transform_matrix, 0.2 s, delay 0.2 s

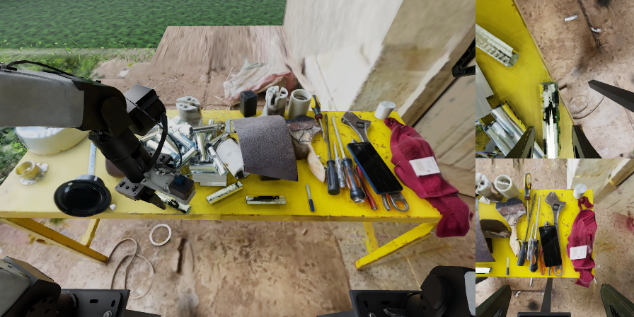R 272 -357 299, 47 0 -88, 1 -100 0, 92. L 205 157 41, -14 -28 -95, -90 44 0, 39. Camera -15 1 463, 61 1 -79, 0 -100 0
right matrix: 0.884 0.006 0.467 0.272 0.005 -1.000 0.003 -0.357 0.467 0.000 -0.884 0.299; gripper: 0.092
left matrix: -0.422 -0.896 -0.139 0.205 -0.850 0.444 -0.282 0.157 0.314 0.000 -0.949 0.041; gripper: 0.039

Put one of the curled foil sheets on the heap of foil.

left matrix: -0.408 -0.900 -0.154 0.203 -0.848 0.437 -0.300 0.151 0.337 0.008 -0.941 0.024; gripper: 0.038
